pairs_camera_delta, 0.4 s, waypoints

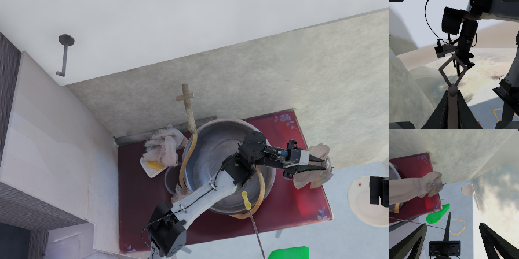R 508 145 772, 23 -4 97, 97 -1 -23, 92. L 332 93 785, 94 14 -31, -20 97 -17, 16. Camera 1154, -19 -46 -87

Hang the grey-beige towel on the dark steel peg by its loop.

R: position x=+0 y=+0 z=+0 | L: position x=-42 y=-47 z=-89 rotation rx=-18.4 ry=+7.5 rz=-8.4 grip=-16
